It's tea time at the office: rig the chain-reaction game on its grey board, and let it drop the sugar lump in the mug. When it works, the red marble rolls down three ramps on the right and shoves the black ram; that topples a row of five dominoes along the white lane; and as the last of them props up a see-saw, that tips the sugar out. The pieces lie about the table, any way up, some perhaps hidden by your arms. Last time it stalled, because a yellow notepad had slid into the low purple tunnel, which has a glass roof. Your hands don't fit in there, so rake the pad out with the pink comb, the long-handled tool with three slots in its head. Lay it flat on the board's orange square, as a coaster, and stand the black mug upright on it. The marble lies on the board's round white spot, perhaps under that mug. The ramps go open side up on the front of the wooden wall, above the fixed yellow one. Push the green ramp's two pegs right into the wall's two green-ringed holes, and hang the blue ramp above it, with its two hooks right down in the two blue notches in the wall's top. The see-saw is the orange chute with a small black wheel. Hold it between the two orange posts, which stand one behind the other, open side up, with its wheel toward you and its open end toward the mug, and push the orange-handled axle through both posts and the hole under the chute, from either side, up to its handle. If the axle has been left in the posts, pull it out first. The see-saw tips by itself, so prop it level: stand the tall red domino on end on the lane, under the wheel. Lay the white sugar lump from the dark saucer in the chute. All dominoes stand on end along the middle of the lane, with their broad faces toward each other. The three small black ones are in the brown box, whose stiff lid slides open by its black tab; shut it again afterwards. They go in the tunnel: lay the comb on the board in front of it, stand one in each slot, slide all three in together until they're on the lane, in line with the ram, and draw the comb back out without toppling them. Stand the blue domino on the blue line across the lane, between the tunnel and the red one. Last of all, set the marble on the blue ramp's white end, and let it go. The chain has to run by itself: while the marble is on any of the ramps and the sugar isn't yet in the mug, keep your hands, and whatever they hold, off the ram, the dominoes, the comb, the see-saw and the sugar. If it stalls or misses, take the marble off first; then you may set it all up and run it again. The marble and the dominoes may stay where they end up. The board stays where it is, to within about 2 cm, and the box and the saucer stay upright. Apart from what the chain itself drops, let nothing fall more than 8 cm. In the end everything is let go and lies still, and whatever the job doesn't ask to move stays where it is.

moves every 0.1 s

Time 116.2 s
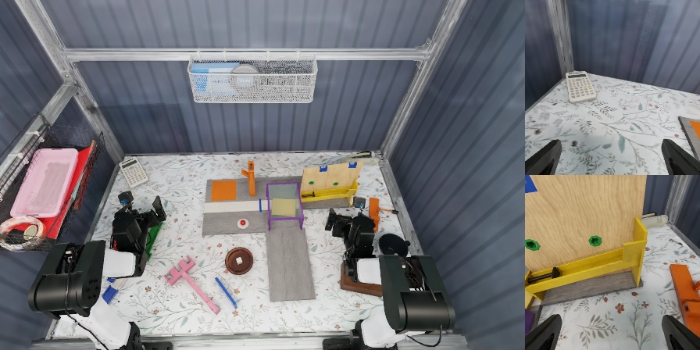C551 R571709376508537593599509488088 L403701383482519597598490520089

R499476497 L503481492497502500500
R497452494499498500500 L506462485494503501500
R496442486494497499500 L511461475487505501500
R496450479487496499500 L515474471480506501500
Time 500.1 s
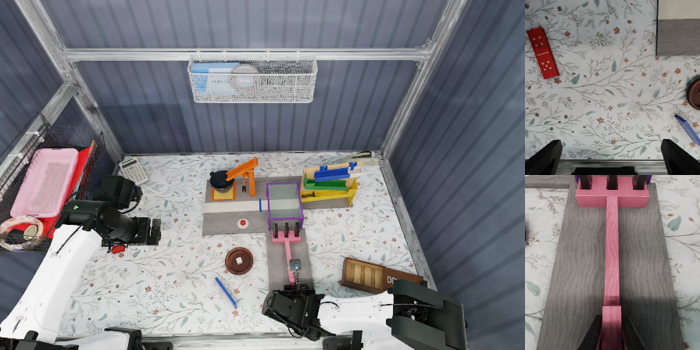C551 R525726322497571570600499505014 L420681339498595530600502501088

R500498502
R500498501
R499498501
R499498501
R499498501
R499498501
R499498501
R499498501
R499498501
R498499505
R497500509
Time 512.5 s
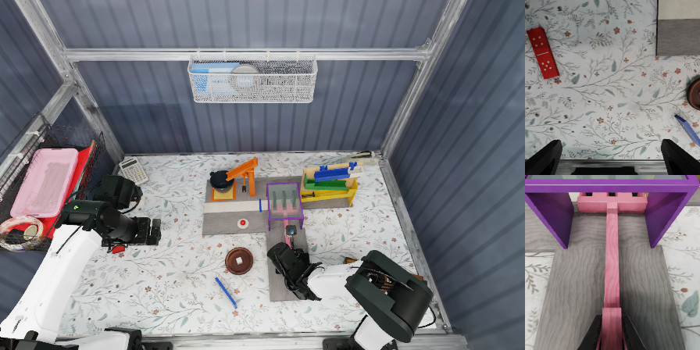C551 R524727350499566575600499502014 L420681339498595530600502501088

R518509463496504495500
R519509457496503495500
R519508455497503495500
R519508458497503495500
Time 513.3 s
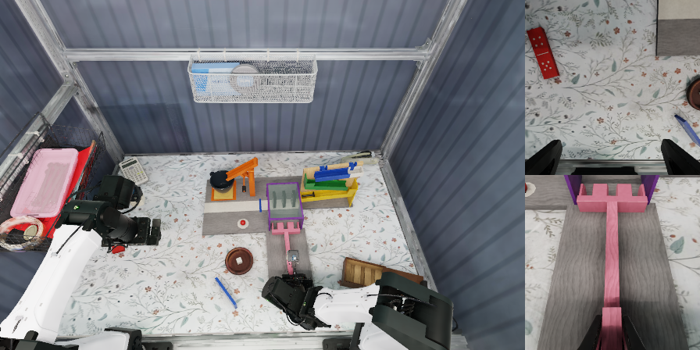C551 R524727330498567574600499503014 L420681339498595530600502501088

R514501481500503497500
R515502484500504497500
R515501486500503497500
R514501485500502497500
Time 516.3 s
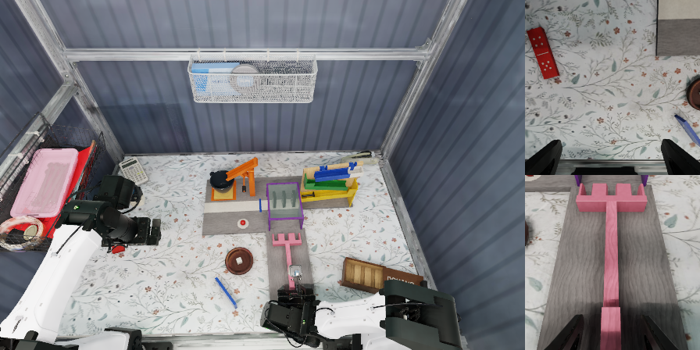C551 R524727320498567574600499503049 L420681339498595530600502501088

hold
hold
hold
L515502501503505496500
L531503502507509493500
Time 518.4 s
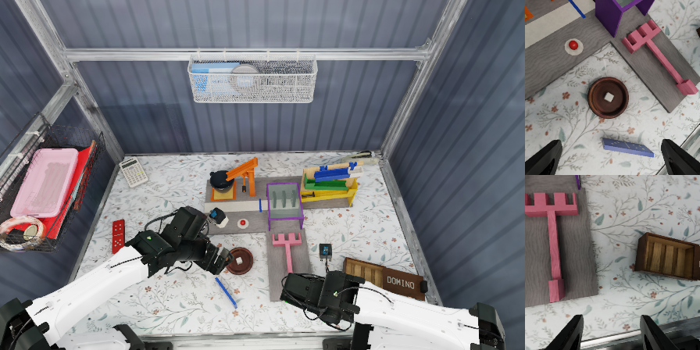C551 R546697313519584551598484489049 L473695335545582534576484437088

R540472494483499493495 L549506499508519490500
R539474496484498496495 L550506498509520490500
R534477498486497498500 L547505498508519490500
R533480501488495500495 L547501499509518490500
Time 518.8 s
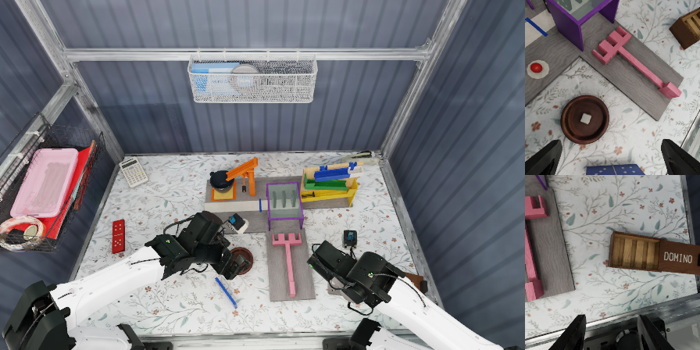C551 R558689314523588541597482484045 L484698334555578530565483426088

R532482505491493501495 L547497501509517489500
R534484510493493502500 L549493501510517489500
R520487509495489502500 L539492501508514490500
R519495508495487503500 L540491501508514490500
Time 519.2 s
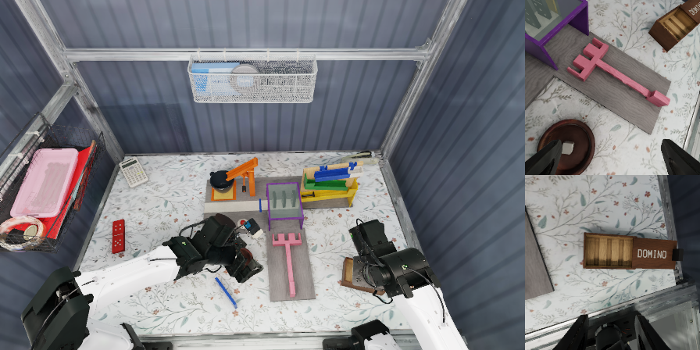C551 R572684314525591533596482478040 L495701333563574526553484417088

R521502509494486503500 L543490501509515489500
R532506510494491504500 L548492500509517489500
R523506510496489503500 L541493499508515490500
R523509512498487503495 L541493499508515490500
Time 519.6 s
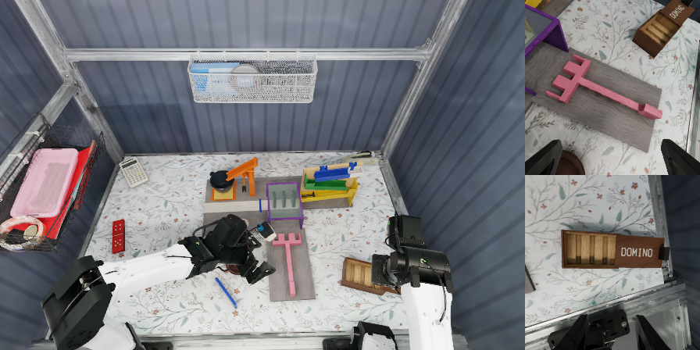C551 R583685314523594526596482480039 L505703333570568520541485410088

R525512512500487504495 L542492498508516489500
R534514511502491504500 L546494497509517489500
R527511512503490503500 L539494496508515490500
R526512513505489502500 L539495496507515490500
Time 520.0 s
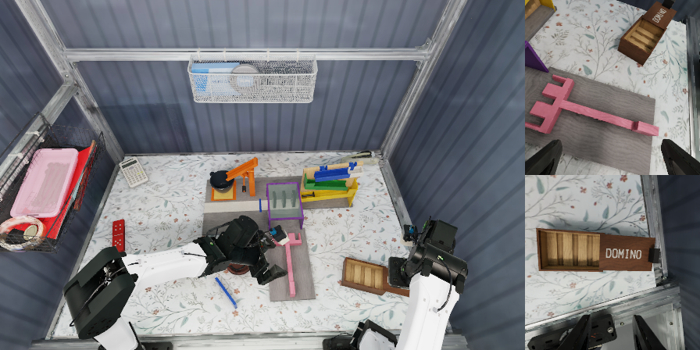C551 R594689313520595524597485480036 L515705332576564514529488405088

R529514513506489501500 L540495496507516490500
R536518511507492501500 L544497495507518490500
R530515512506492500500 L537497494506516492500
R530516512507494499500 L536498492506516492500
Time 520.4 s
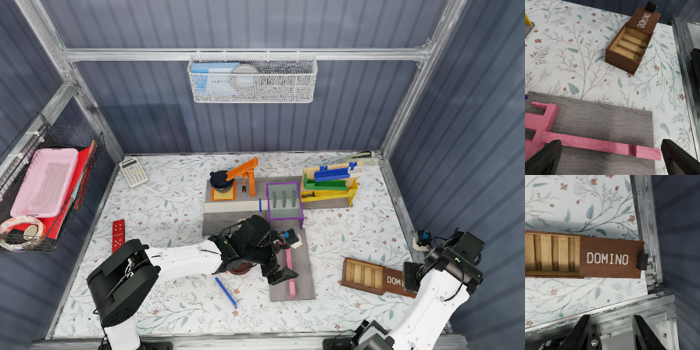C551 R604695313518595525597487481036 L525708332580560507516490402088

R532517511507496497500 L537498492507516491500
R537520507507499497500 L541500492507517491500
R532516507506499497500 L535501492505515492500
R528522509505498497500 L537501491506517492500
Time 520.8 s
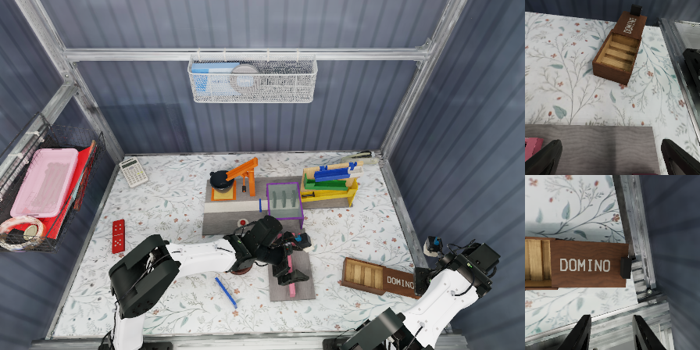C551 R613702312520595525596486478036 L534710331582557499504493400088

R525528510504498497500 L541501490506519491500
R522531510502499498500 L542502490506519491500
R517519509503499498500 L542508490505517493500
R513506509504499497500 L538511492504514495500
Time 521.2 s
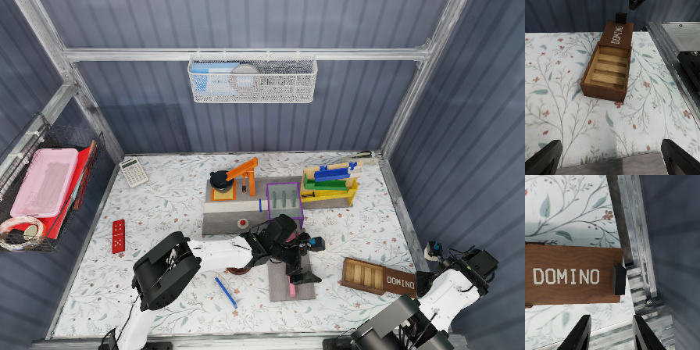C551 R618711313520595525596486478036 L546712331585552490490498401088

R510499507504499497500 L535512494503512496500
R506500506503499499500 L525511494502510497500
R503501505 L520511494501508498500
R503501504 L517510494500506499500
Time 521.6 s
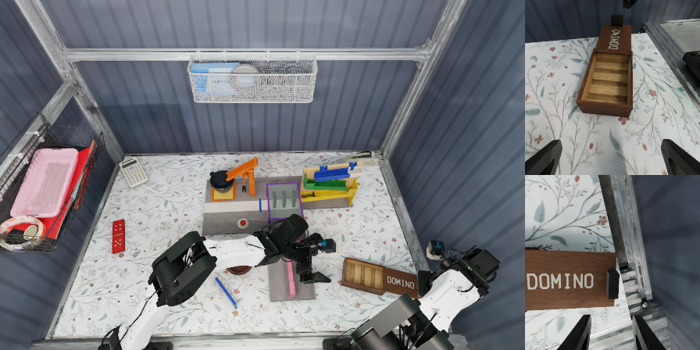C551 R619710313522594526596484478036 L553715332585551487484501401088

R502501504 L518509495500505499500
R502501504 L516509494500505499500
R502501504 L514510494500504499500
R502501504 L512510495500504500500
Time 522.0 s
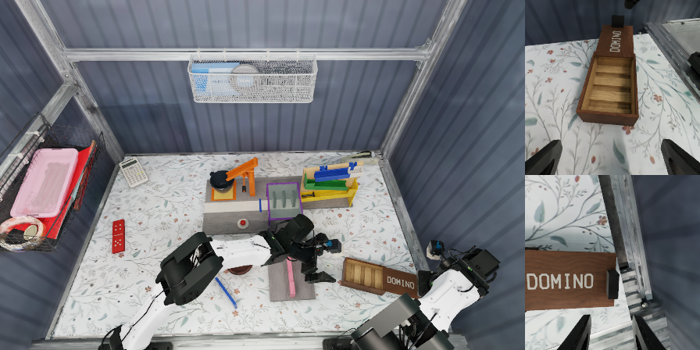C551 R619710313522594526596484478036 L557717332585551486483502402088

R502501504 L512510495500504500500
R502501504 L512509495500503500500
R501500503 L511508495500503499500
R500500503 L508508494500503499500
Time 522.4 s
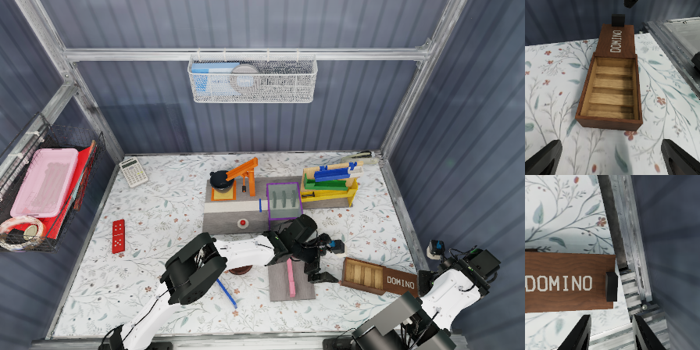C551 R620711314522594526596484478036 L559718332585551485482502402088

R500499502 L506507495
R500499502 L505506495
L505504495
R500499502 L505504495
L505504495
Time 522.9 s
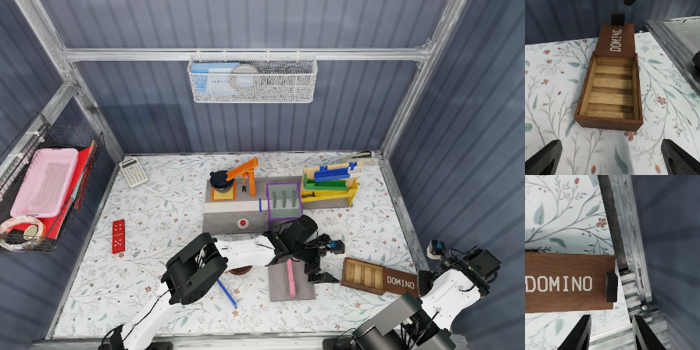C551 R620711314521594527596484478036 L559719332585551485482502402088

L505504495
L505504495
L505504495
L504501496
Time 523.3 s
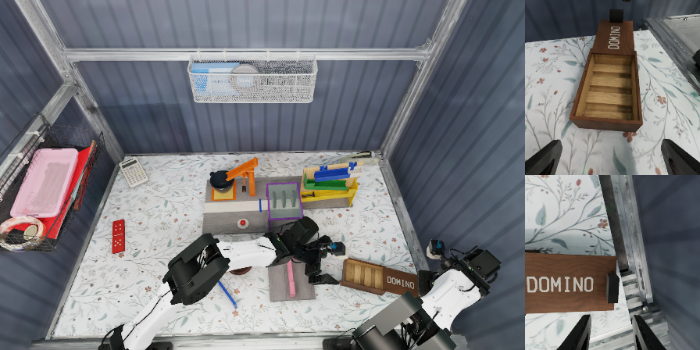C551 R619711314521594527596485478036 L560721331584552484481501402088

L503499498
L502496499
L502496500
L502497500
L502497500
L502497500
L502497499
L501497499
L501498500
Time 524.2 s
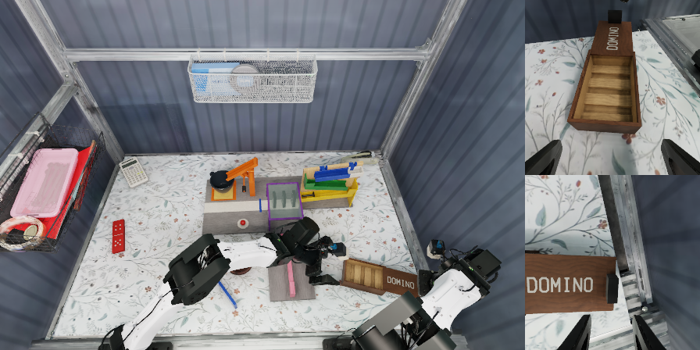C551 R620710314521594528596485478036 L560720331584551484480502402088

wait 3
R503508504500502499500 L502499502500503499500
R505515508500504498500 L502500504499505499500
R505518509500505498500 L501501504499505500500
R503520506500505499500 L500505503499504501500
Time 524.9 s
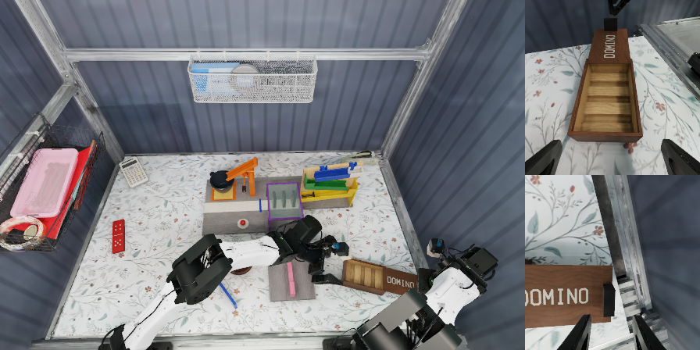C551 R621713317523593528596484477036 L563719331585549480475503403088

R503518503500504499500 L499507505499502502500
R504516502500504499500 L500507506
R502514501 L498507507499500503500
R499513499 L498506505498500503500
